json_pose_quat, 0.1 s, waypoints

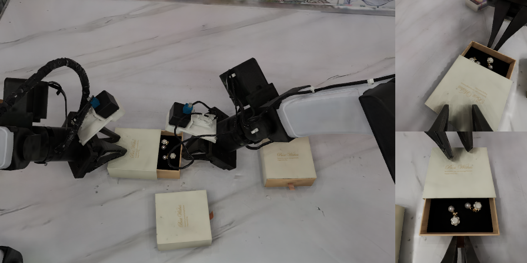R 288 53 28, -2 72 -69, 100 3 0, 10. L 281 189 49, 42 -67 -61, -84 -54 1, 31. Camera -111 9 707, 55 4 -83, 8 -100 1
{"right": {"position": [0.288, 0.053, 0.028], "rotation": [0.282, -0.641, -0.659, -0.274], "gripper": 0.010}, "left": {"position": [0.281, 0.189, 0.049], "rotation": [0.215, 0.790, -0.427, 0.383], "gripper": 0.031}}

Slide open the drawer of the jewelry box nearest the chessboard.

{"right": {"position": [0.284, 0.038, 0.026], "rotation": [0.273, -0.654, -0.655, -0.260], "gripper": 0.008}, "left": {"position": [0.280, 0.191, 0.055], "rotation": [0.210, 0.796, -0.424, 0.378], "gripper": 0.030}}
